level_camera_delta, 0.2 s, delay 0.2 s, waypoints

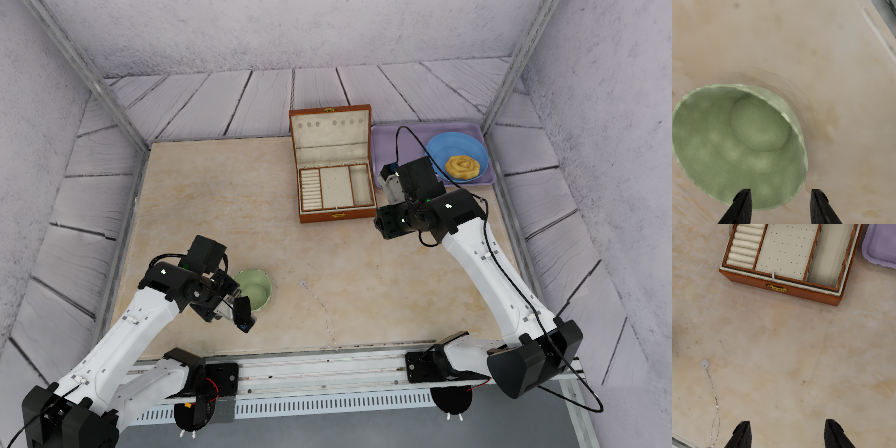R 108 707 382, -33 86 38, 91 17 39, 44. L -255 838 237, 19 97 13, -61 22 -76, 35. Camera 944, -1 88 47, 100 1 0

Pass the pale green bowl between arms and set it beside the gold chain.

R501501500500500500501 L532449472495500502501
